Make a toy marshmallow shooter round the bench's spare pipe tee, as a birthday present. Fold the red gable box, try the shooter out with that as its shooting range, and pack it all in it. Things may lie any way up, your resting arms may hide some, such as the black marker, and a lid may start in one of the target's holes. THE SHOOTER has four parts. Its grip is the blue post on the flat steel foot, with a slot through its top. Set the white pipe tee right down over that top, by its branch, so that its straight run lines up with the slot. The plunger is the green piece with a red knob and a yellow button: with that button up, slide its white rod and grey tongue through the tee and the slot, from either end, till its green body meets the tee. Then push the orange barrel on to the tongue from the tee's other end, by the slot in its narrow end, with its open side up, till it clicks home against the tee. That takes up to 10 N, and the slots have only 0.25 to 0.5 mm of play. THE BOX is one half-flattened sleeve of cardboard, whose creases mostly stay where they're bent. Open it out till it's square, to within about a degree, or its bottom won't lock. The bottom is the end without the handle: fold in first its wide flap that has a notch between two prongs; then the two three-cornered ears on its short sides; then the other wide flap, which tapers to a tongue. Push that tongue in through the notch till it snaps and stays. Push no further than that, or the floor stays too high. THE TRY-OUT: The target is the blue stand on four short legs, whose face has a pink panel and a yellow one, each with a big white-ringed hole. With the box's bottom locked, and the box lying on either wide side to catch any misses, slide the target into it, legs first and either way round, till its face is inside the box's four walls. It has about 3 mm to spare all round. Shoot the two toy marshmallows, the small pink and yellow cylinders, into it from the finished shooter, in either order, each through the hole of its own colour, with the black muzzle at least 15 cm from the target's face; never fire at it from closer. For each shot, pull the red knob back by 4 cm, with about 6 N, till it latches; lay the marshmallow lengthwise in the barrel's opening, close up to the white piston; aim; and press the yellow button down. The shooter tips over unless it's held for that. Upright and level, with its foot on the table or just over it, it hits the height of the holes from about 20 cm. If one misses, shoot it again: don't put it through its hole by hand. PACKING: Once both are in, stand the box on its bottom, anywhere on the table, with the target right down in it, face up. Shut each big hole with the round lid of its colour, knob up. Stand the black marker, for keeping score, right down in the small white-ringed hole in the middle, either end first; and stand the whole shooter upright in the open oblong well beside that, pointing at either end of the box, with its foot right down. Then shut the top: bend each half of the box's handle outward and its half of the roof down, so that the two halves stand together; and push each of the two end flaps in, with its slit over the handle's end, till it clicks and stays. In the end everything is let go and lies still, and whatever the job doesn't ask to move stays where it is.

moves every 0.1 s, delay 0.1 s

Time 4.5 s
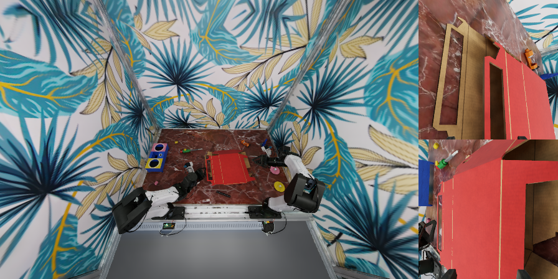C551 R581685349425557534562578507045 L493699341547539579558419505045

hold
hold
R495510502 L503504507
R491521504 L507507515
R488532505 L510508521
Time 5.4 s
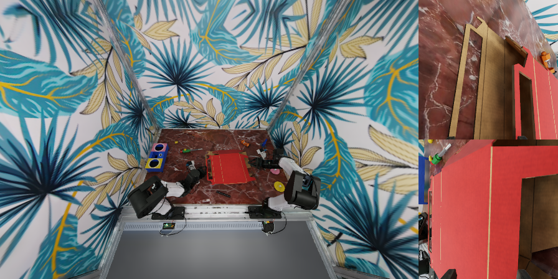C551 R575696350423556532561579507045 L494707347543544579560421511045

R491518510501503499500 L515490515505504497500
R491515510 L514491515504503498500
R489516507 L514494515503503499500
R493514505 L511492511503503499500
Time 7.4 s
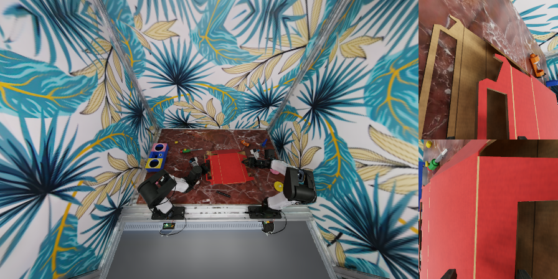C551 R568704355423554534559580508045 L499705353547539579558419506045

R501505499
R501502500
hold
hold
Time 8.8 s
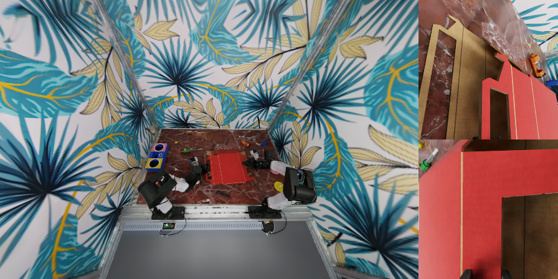C551 R568706355425556534561579506022 L499705354547539579558419506009

R497488499501499501492 L501487499500500500491
R497485500501499501492 L500489500501500500491
R496483500501499501492 L502485500
R495482500500499501495 L506475501
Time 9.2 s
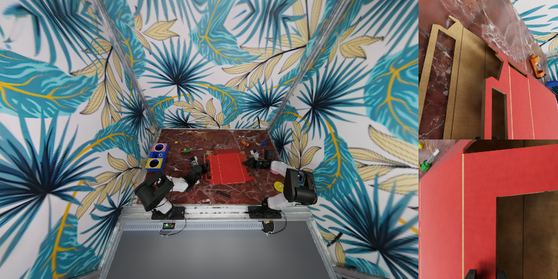C551 R568705355425557535562578506015 L499703354546541579559420507006

R495485500500499502486 L509467501
R495487500500499502488 L512462501502500497496
R495491498499498502495 L515464500502500497496
R498494499 L513468500
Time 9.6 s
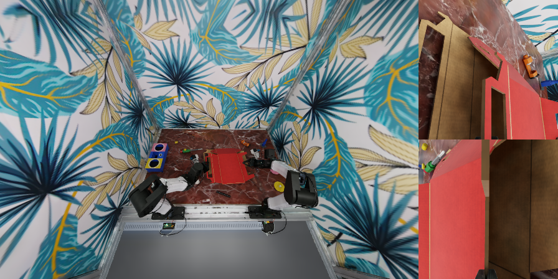C551 R567702355425556535562578506003 L501696354547540579560420506005

R497494495 L510474497500499505496
R497494491500500501500 L508476493500499511496
R496494487 L506478490499499516496
R496496484 L504483488499499520496
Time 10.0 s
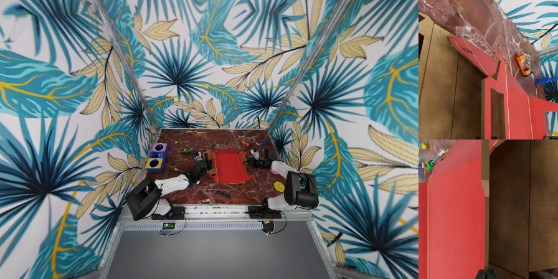C551 R567702354425556535562579506003 L506689353546543578564423505005

R496498484 L502488487499499522496
R496498484500500501499 L500490487499499524496
R496498484 L501491487499499524496
R496498484500501500499 L501493488499499525496
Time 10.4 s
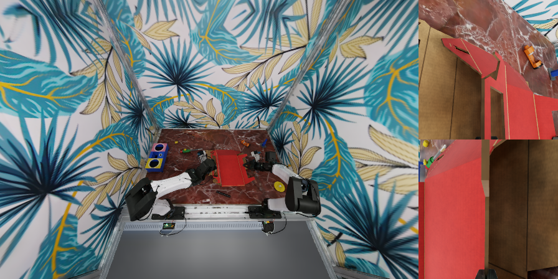C551 R566701349425556536561579505003 L510683350538552577577436505005

R496499484 L502497488499499526496
R496499484 L501499487499499526496
R496499484499500501499 L500498487499499526496
R496499484 L500498487499499526496
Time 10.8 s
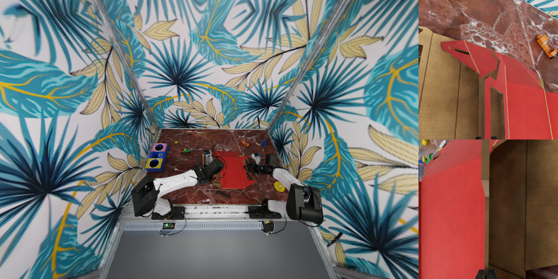C551 R566701345426556537562578504003 L515681347527560576589454505005

R495499483499500501499 L500498487499500526496
R495499483 L500499486500500526496
R494497482499500502499 L502500485500500525496
R493496482499500503499 L503500485500499525496
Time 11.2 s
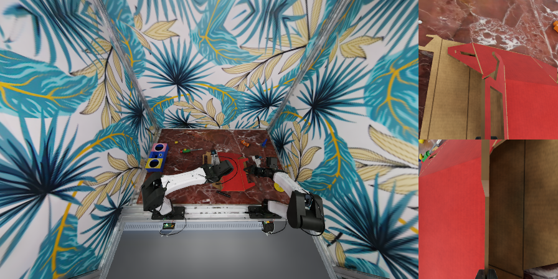C551 R566702341428558539564577503003 L518679343513565575597476503005

R492496482499499504499 L503501485500499523497
R493497484498499504499 L498501487500498522500
R493496486498499505499 L497501488500498518500
R493495490499498505499 L496500491501498512500
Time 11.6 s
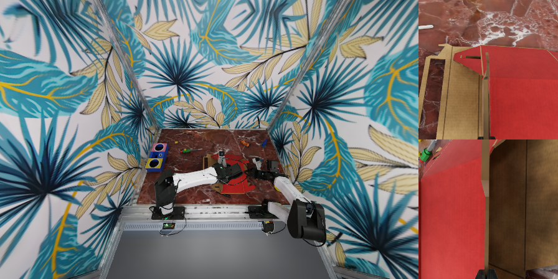C551 R566702336430558540565576502003 L522679340500568574600498502002

R493495491499498505499 L497500491501499510499
R493495491500498504499 L499500492501499510499
R493495490500499504499 L501499491501499512499
R493494489500498504499 L503500490502499512499
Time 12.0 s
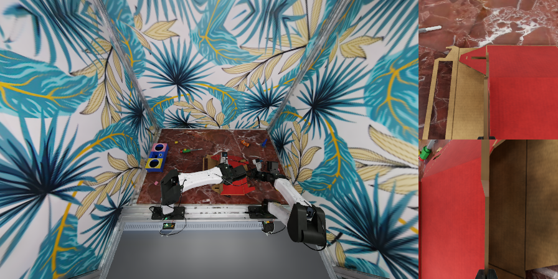C551 R565702334430558541564577501003 L523679339493568573600509501002

R493494492500498504499 L501500492502498508499
R493494494500497504499 L500500493502498504499
R493494496500497505499 L499499495
R493494497500497505499 L499499496
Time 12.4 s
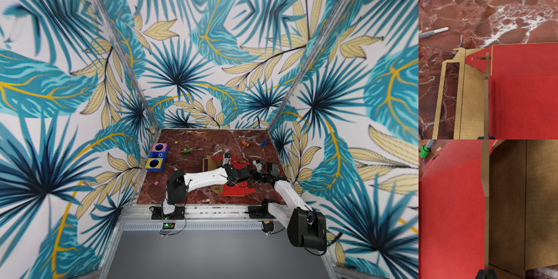C551 R565702333430559541565576501003 L523679337487567573599517501002

R494494497500498505499 L500499496
R494494497500498505499 L500499496
R494494497500498505499 L500499496
R494494497500498505499 L500499496
R494494497500498505499 L500499496
R494494497500498505499 L500499497
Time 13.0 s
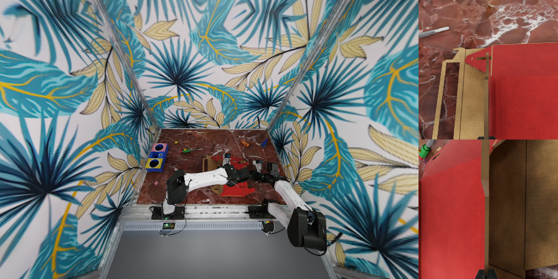C551 R565702333430559541565576501003 L523679337487567573598517502002

R494494498500498505499 L500499498
R495494498500498504499
R495495498500499504499
R495495498500499504499
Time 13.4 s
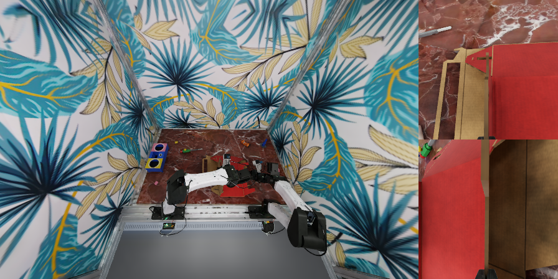C551 R565702332429558540564577502003 L523679336486566573598518503002

R496495498499499504499 L502499500
R496495499499499504499 L502499501
R496495499499499504499 L502500501
R496495499499499504499
R496495499499499504499
R496495499499499504499
R496495499499499504499 L502499501
R496495499499499503499 L502500501
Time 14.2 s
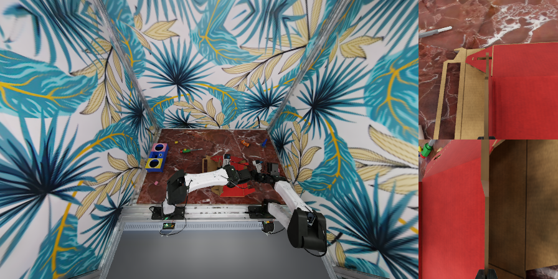C551 R565702332429558541564577502003 L523679336486566573598518503002

R496496499500499503499 L502499501
R497496499 L503499501
R497496500 L503499501
R497497500 L503499501
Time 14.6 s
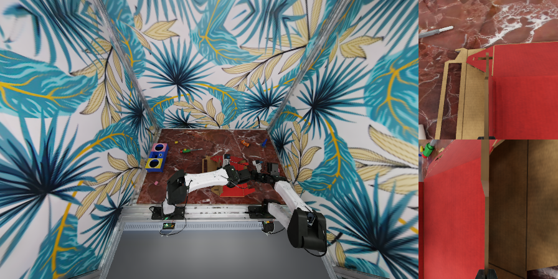C551 R564702332429557540563577502003 L522679336485566573598519503002

R497497500 L504499501
R497497500 L504499501
R497497499 L504499501
R497497499 L504500501
R497497499 L504500501
R497497499 L504500501
R497497499 L504500501
R497497499 L503499501
R498497499 L504499501501500498540
R498497499 L504500501500500498540
L499500501500500500534
R505503504503500495499 L491500502499500503510
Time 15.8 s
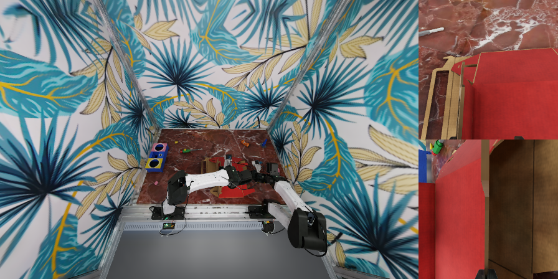C551 R562700331424553538557582500003 L526679336490565575599513502043

R507504506504501493499 L487500502498499505505
R507504506504501493499 L485501502498499506500
R507504506504501493499 L484501501498499507500
R507504506504501493499 L484501501498499507500
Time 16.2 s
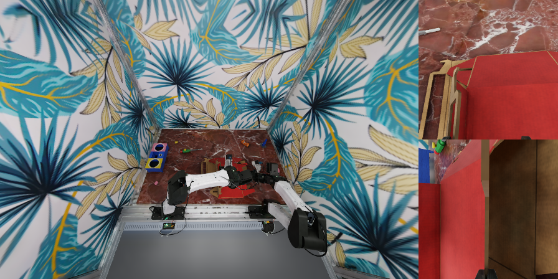C551 R562700330423553537557582500003 L527679336491565575599511502050

R508504506504501493499 L485495495498499507500
R508504506504501493499 L486490489498499507500
R507504506504501493499 L487486484498500507500
R507504506504501493499 L485485482498500508500
